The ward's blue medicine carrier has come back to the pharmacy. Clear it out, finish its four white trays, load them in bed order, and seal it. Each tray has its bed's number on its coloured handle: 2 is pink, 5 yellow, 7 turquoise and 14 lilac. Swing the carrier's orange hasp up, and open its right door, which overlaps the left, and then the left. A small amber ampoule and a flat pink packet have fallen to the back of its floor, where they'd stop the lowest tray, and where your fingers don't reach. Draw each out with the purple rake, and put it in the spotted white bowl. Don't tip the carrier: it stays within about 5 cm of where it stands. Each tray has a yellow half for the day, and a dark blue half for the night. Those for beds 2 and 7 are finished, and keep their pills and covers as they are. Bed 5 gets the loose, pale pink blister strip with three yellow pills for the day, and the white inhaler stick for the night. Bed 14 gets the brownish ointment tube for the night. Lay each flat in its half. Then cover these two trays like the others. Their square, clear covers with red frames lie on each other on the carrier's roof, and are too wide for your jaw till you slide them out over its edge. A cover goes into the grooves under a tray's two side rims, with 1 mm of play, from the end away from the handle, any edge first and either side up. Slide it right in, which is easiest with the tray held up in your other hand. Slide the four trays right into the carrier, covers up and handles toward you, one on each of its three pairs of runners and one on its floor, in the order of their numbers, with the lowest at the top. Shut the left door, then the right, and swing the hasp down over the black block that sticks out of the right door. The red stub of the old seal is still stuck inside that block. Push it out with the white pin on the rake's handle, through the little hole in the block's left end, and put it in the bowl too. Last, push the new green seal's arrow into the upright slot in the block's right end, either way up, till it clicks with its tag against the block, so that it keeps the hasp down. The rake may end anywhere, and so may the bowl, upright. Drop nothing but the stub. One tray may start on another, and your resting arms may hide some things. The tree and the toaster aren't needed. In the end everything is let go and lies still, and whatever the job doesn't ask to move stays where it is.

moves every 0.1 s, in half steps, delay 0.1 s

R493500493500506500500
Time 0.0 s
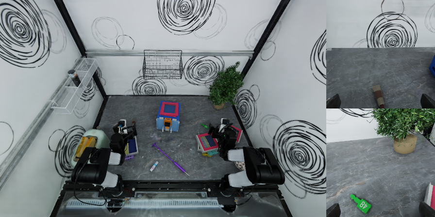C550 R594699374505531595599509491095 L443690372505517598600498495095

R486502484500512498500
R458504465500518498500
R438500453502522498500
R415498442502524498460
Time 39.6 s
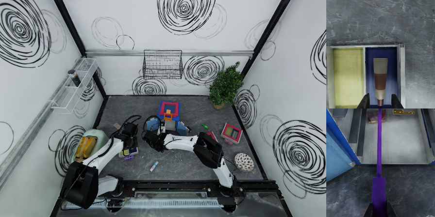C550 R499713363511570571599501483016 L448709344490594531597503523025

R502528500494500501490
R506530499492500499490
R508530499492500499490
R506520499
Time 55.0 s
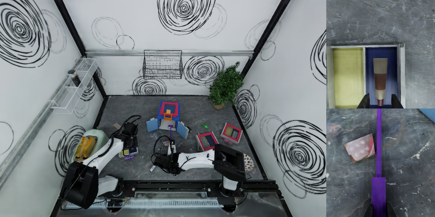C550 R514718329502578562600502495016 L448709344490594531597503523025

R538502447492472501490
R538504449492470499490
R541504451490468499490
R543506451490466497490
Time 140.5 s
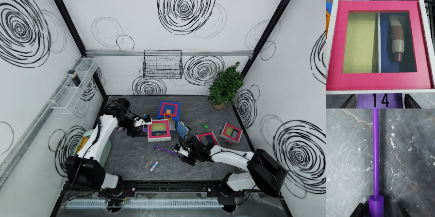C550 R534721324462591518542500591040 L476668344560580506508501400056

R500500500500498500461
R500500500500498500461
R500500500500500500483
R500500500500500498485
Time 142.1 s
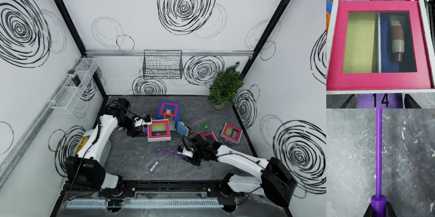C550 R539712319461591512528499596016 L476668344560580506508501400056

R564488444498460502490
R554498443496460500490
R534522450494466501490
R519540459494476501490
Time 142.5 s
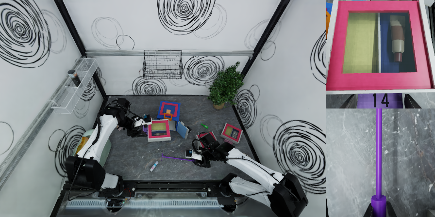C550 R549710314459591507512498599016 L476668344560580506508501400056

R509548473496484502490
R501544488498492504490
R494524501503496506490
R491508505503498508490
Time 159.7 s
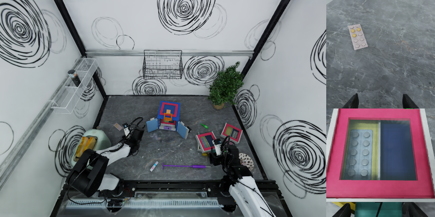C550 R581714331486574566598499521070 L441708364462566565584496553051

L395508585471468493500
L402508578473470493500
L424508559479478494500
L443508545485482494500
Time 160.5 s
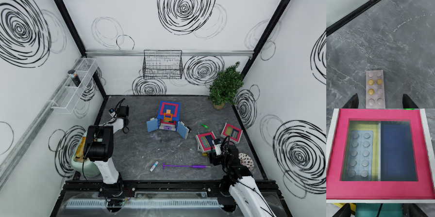C550 R581714331486574566598500521070 L417710387451576543567501574051

L499508494
L499506494
L499506494
L499506494
L499506494
L499506494
L499504494
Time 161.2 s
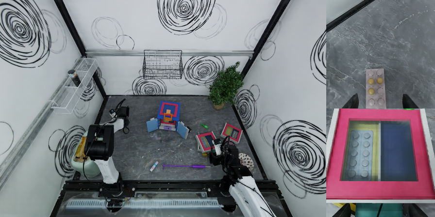C550 R581714331486574566598500521070 L417712386451577542567502574051

L499504494
L500502496
hold
hold
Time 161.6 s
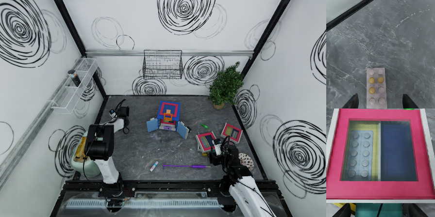C550 R581714331486574566598500521070 L417712386451577541567502574051

hold
hold
hold
R502500498498500500471
R500500498498500500471
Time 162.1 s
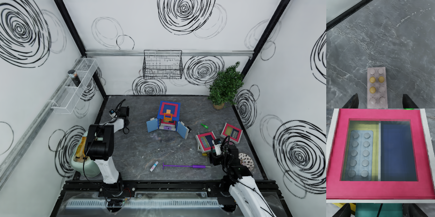C550 R581714331486574566598500521063 L417713386451577541567503574051

R502500498498500500485
R502500498498500500486
R500500498498500500486
R500500498498498500486
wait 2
R500482498
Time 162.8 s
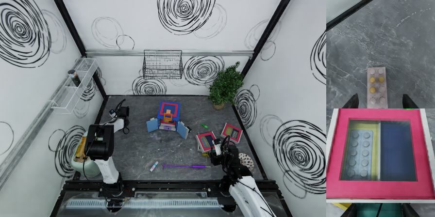C550 R581714331486574566598500521056 L417713386451577541567503574051

R500462498
R500428498
R498398504
R497362512510500501490
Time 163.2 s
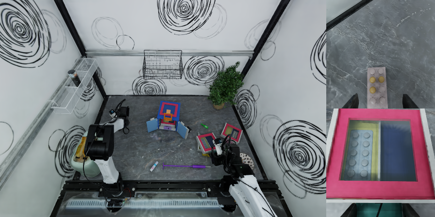C550 R581710329486578561598500521056 L417713386451577541567503574051

R498344516512500501490
R487348512512500501490
R477360507510502501490
R450390504510504503490
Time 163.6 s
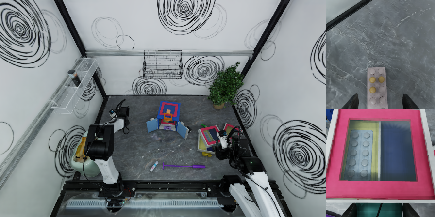C550 R580688330486576563597499522056 L417713386451577541567503574051

R430412504511510505490
R408442509515518506490
R397456518519530510490
R397456534526548517490
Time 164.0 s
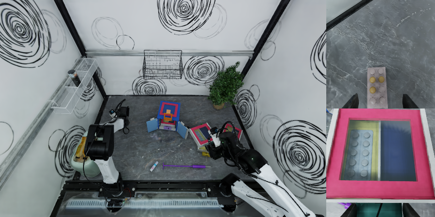C550 R566679327480578559594499533056 L417713386451577541567503574051

R397444550536562528490
R386434554540558532490
R373432547540548536490
R362434538538536534490
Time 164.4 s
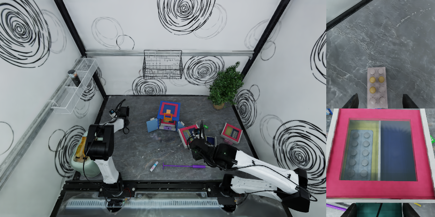C550 R547682327491579561597493524056 L417713386451577541567503574051

R359438535536530534490
R363452532532526532490
R367466530530524531490
R390496527528520531490
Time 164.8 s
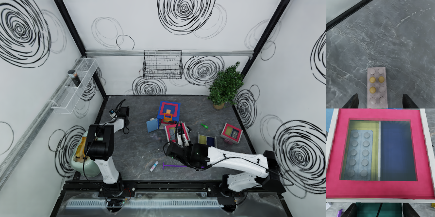C550 R521681329492573568599497515056 L417713386451577541567503574051

R408518525528516529490
R442550523523514527490
R464576520523512523490
R484592520520512516490
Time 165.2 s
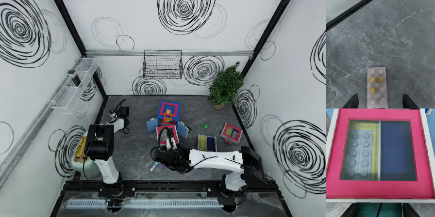C550 R509692330491570570599501512056 L417713386451577541567503574051

R488590520520510514490
R484560536520514512490
R486538552519518510490
R481510563519520510490
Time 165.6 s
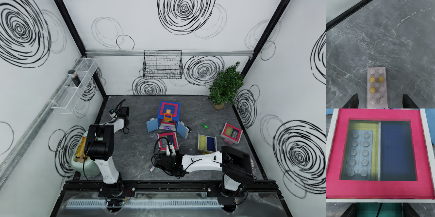C550 R510713330495572570599497511056 L417713386451577541567503574051

R484496566519522508490
R482474554519518510490
R482464538520512512490
R491462527520510512490
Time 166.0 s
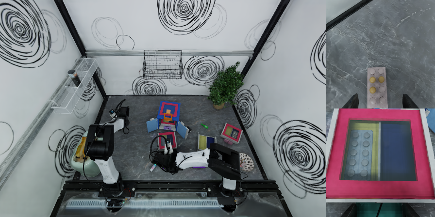C550 R509718336500572569600495505056 L417713386451577541567503574051

R493464525519510510490
R495464525519510510490
R495464525519510510490
R495466523519508508490
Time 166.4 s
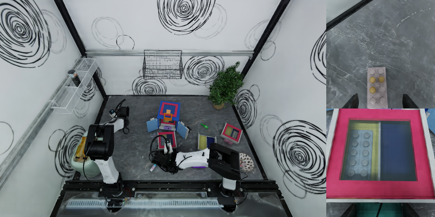C550 R508718336499571570600496504056 L417713386451577541567503574051

R496470519515506506490
R498476514511504505490
R501484508506502503490
R500490504
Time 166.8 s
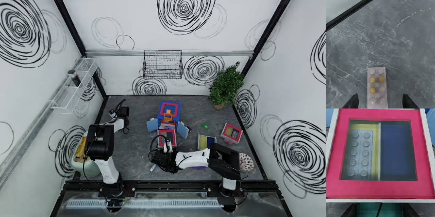C550 R508715339500566575600499502056 L417713386451577541567503574051

R500492500
R500494498
R500496498
hold
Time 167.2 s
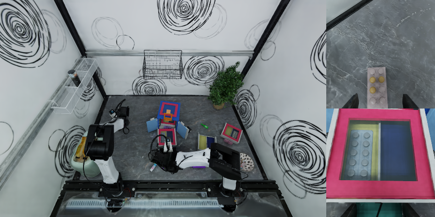C550 R507714339499565576600500501056 L417713386451577541567503574051

R502504498
R502504498
R502504498
R502504498
R502504498
R502504498
R502504498
R502504498
R502504498
R502504498
R501504506500502498490
R500504514500504500490
R500504514
R497504512
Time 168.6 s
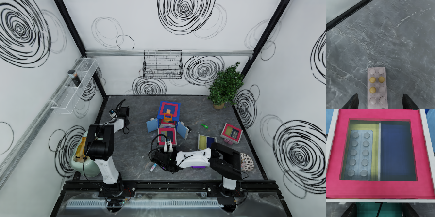C550 R508713340500565576600500500056 L417713386451577541567503574051

R493504513
R490504515500504500490
R488504522
R487504524500506502490
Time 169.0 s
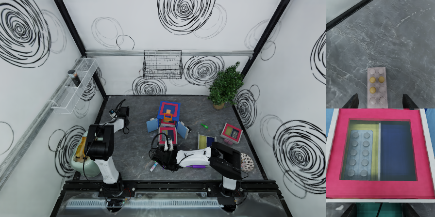C550 R509713341501565576600501499056 L417713386451577541567503574051

R492510515
R495514509
R495514505
R494514503
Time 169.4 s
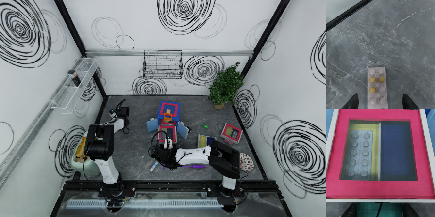C550 R508712344501565576600502497056 L417713386451577541567503574051

R494514503
R494514503
R496512502
R498506502
hold
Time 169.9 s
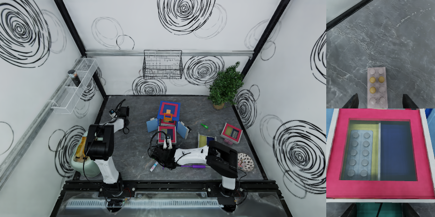C550 R507714344502565576600501497056 L417713386451577541567503574051

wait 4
R504506498500500498490
R508510497
R508508497
R508508497
R512508499500500496490
R516510498
R518512502498502496490
R521512506497504494490
R521512506497504494490
R521512506497504494490
R519512510498504496490
R518510516500506496490
R516510520500506496490
R515510524500508498490
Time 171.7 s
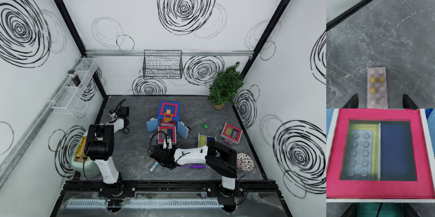C550 R508714345503565576600500496056 L417712386451577541567503574051

R509504523500508498490
R510504519498508498490
R510502513493508495490
R509498509489508493490
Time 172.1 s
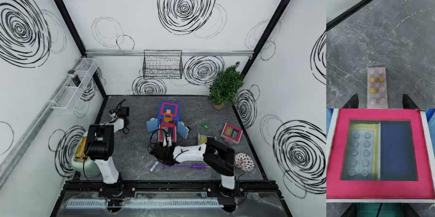C550 R507715348505565575600501493056 L417712386451577541567503574051

R503494510489508495490
R497488508490508499490
R498494502492504499490
R502496498
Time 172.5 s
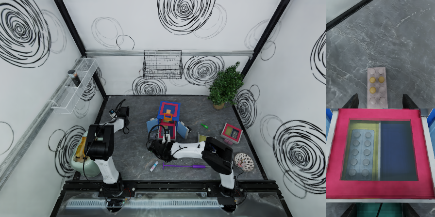C550 R507713351508568572599499489056 L417712386451577541567503574051

R504498496
R503500494
R503500494
R503500494
R502500496
R502498496
R502498496
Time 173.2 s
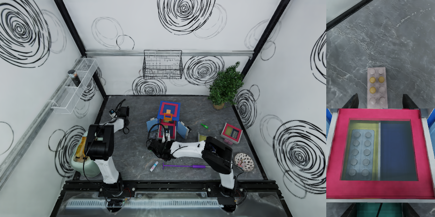C550 R507713351509569572599499489056 L417712386451577541567503574051

hold
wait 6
R502496502494504499490
R503494506488508497490
R498492518488508499490
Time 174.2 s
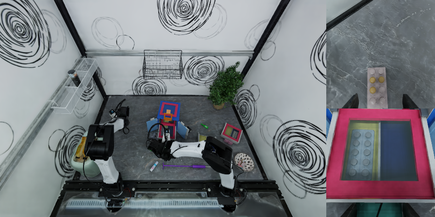C550 R506713351509571570599499488056 L417712386451577541567503574051

R496494533492508499490
R499502546498506496490
R501504556504504498490
R503506558506500497490
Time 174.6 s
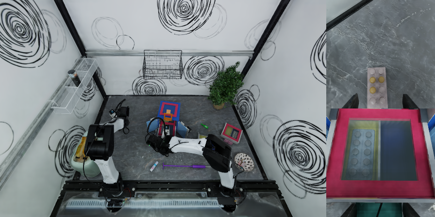C550 R506710354511576565599500484056 L417712386451577541567503574051

R505506560507500495490
R507506562507500495490
R507506564508502497490
R506506552508502497514
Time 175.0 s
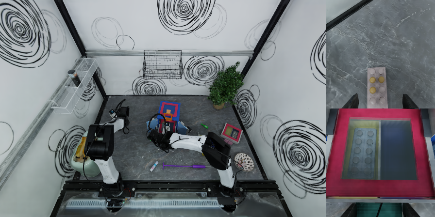C550 R507710359511576564599499484056 L417712386451577541567503574051

R505506544510502497513
R503506542510502497510
R500508536510502497500
R500506536510502497500
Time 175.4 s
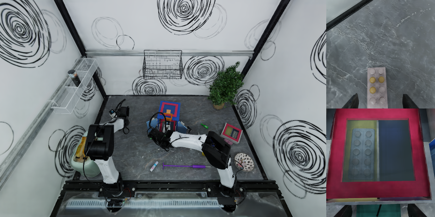C550 R507710360511577563599499484068 L417712386451577541567503574051

R500506536510502497500
R492496537526502499500
R486488538542502501500
R483482526563502501500
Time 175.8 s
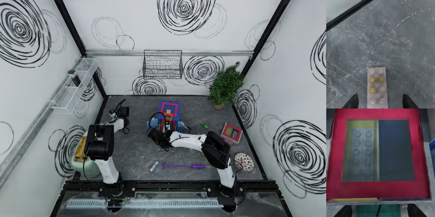C550 R507710360512576564599498484068 L417712386451577541567503574051

R480476514579500501500
R480476498581498503500
R482476480577496501500
R485486474556494499500
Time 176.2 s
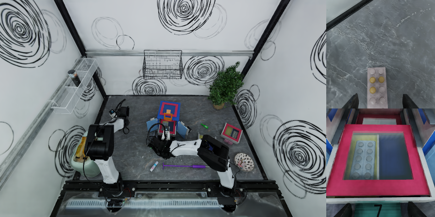C550 R508711360514552584599499484068 L417712386451577541567503574051

R482500468540492495500
R483506478522494497469
R488510485512496497469
R493512489505496495481
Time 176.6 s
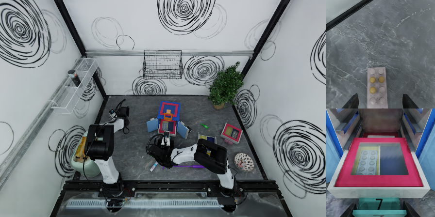C550 R507709357512535593599501486056 L417712386451577541567503574051

R493512489505496495481
R491512489505496495481
R491510509506494497490
R493508529504492498490
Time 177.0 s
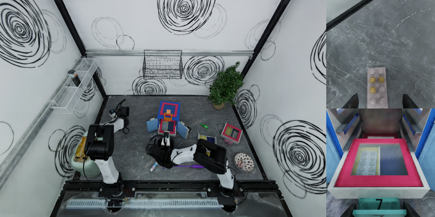C550 R507709357513533593599501486056 L417712386451577541567503574051

R496506549500492498490
R493506563496492498490
R497508579494492499490
R501508591494492499490
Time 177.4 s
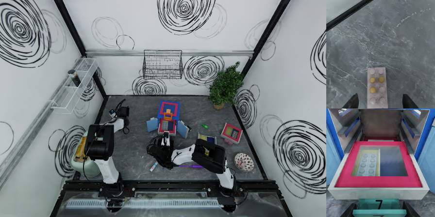C550 R507709360512530595599501487056 L417712386451577541567503574051

R502508586492492499490
R503508576494494499490
R503510562494494499490
R502512552494494499490
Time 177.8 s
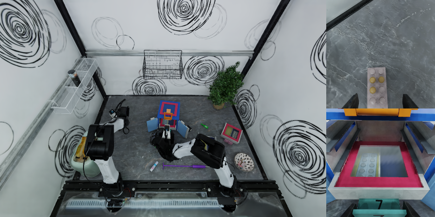C550 R509709371513530594599501486056 L417712386451577541567503574051

R503512542494494499490
R503512540494496499490
R502512534494496499490
R501514526494496499490
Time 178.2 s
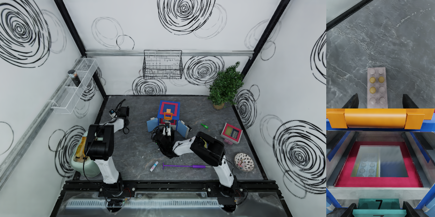C550 R509709375513530594599501486056 L417712386451577541567503574051

R500514516494496499490
R499514512494496499490
R499514512494496499490
R499514512494496499490
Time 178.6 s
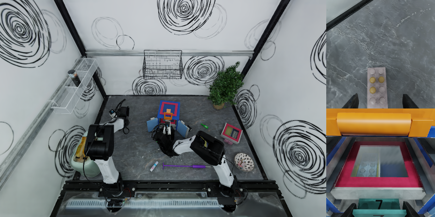C550 R509709378513531594599501486056 L417712386451577541567503574051

R499514508496496498490
R498514502496496498490
R498514498
R498512498
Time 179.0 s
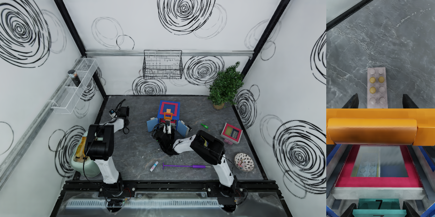C550 R510709379513531594599501487056 L417712386451577541567503574051

R498512498
R500512498
R500508498
R500504498498498500490
R500504498498498500515
R500506498498498500515
R500504498498500500513
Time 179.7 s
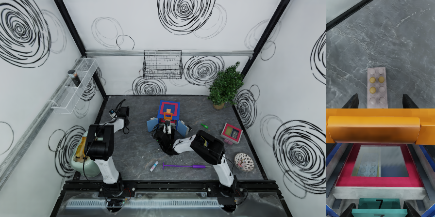C550 R510710379512532594599500487064 L417712386451577541567503574051

R500492496
R495484495
R496482496504502504500
R498482498504502504500
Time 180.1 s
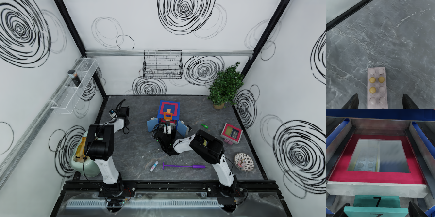C550 R510712379512534593599498488070 L417712386451577541567503574051

R500484500504502504500
R495486489504500504500
R491488477504500504500
R490490467504498504500
R489490461503496506500
R492488463503496506500
R492486469503498506500
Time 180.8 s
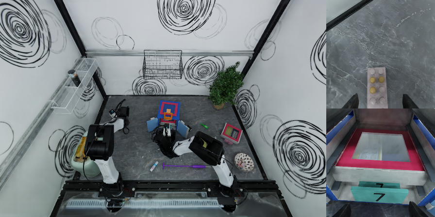C550 R509713375510534593599497490070 L417712386451577541567503574051

R494486481505500505500
R497488488
R501488494
R502488496
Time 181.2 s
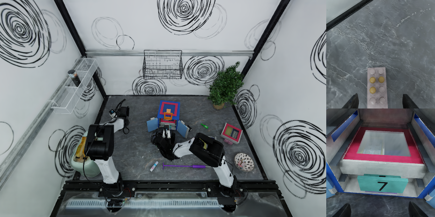C550 R508713372509534594600498491070 L417712386451577541567503574051

R500488496502500504466
R498488496502500504466
R496488498502500504482
R496494498
